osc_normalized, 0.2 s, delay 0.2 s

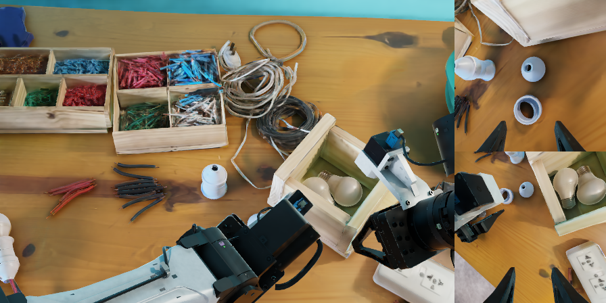R 315 -186 162, 19 42 -89, 48 -83 -29, 40. L 343 -28 64, 56 -8 -83, -62 -70 -35, 52. Camera 30 18 792, 55 -3 -84, 1 -100 4

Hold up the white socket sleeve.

[-0.004, -0.004, -0.003, -0.006, 0.009, -0.001, 0.15, 0.001, 0.001, -0.005, 0.006, -0.001, 0.001, -0.09]
